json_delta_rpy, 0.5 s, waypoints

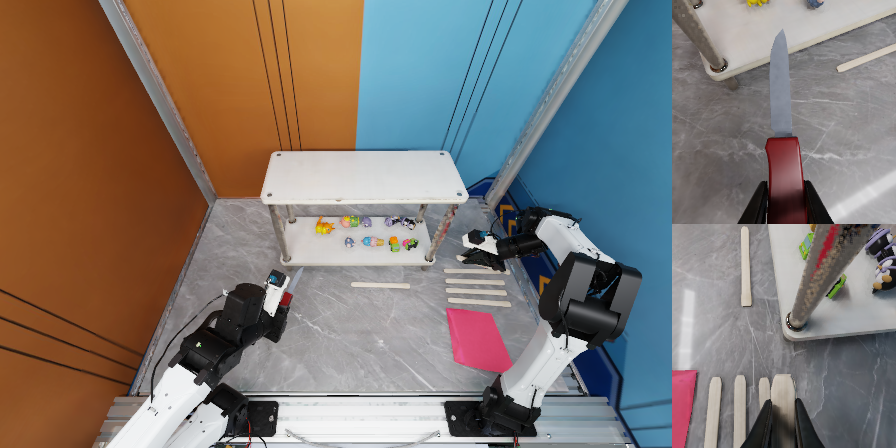R 379 -328 118, 18 66 -73, 98 -13 12, 16. L 219 200 141, 63 -30 -71, -44 -90 0, 26. Camera -53 58 797, 64 0 -77, 0 -100 -1

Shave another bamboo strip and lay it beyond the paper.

{"right": {"position": {"x": 51.7, "y": -16.4, "z": -31.3}, "rotation": {"roll": 3.4, "pitch": 1.5, "yaw": 0.5}, "grip": 0.00}, "left": {"rotation": {"roll": 0.2, "pitch": 0.1, "yaw": -0.5}, "grip": 0.00}}
